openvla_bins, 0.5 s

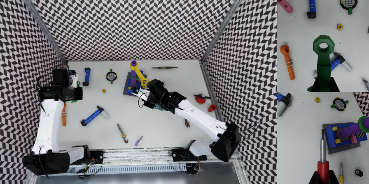R 28 28 829, -49 -5 87, 35 -93 14, 15. L -327 11 788, -3 3 100, 100 -2 3, 14. Camera 943, 2 -49 -87

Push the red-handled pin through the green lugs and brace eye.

174 114 134 134 129 75 0 128 128 128 128 128 128 0
